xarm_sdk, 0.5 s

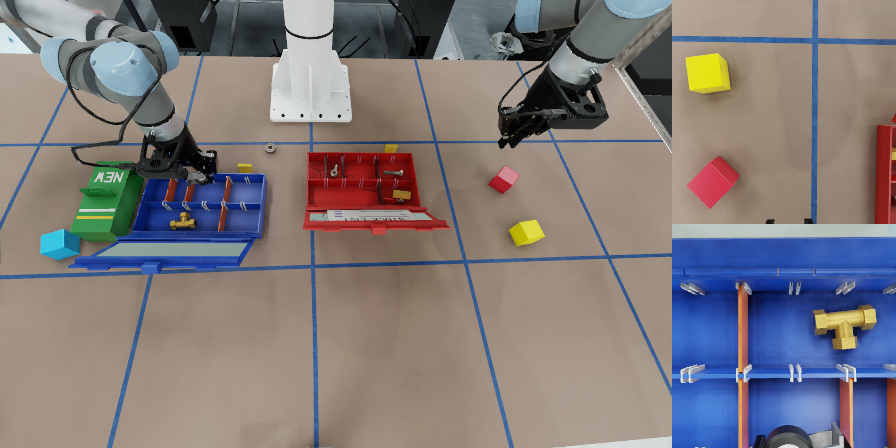R 382 -286 86, 0 -1 -100, -3 -100 1, 52. L 386 448 218, 0 0 -100, -1 -100 0, 24. Camera 803 7 704, -41 7 -91, 5 100 5
right.set_servo_cartesian([382.3, -286.4, 86.3, 179.7, -0.1, -1.9])
right.set_gripper_position(504)
left.set_servo_cartesian([386.3, 448.4, 218.4, 180.0, -0.2, -0.8])
left.set_gripper_position(234)

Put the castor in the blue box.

right.set_servo_cartesian([381.4, -286.7, 44.4, 179.5, 0.0, -1.9])
right.set_gripper_position(113)
left.set_servo_cartesian([386.3, 448.4, 218.5, 180.0, -0.2, -0.8])
left.set_gripper_position(228)
